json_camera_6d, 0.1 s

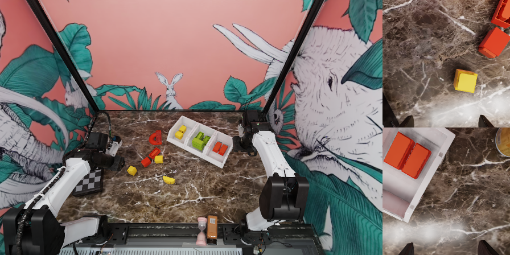R 238 101 844, 0 38 93, 100 1 -1, 55. L -350 170 833, 8 29 95, 98 16 -13, 55. Camera 887, 1 -63 -77
{"right": {"position": [0.238, 0.101, 0.844], "rotation": [0.009, -0.927, 0.375, 1.000, 0.007, -0.005], "gripper": 0.055}, "left": {"position": [-0.350, 0.170, 0.833], "rotation": [0.193, -0.945, 0.266, 0.978, 0.163, -0.134], "gripper": 0.055}}

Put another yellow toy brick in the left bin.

{"right": {"position": [0.263, 0.118, 0.825], "rotation": [0.099, -0.909, 0.406, 0.995, 0.081, -0.061], "gripper": 0.055}, "left": {"position": [-0.334, 0.179, 0.839], "rotation": [0.284, -0.948, 0.147, 0.948, 0.254, -0.191], "gripper": 0.055}}
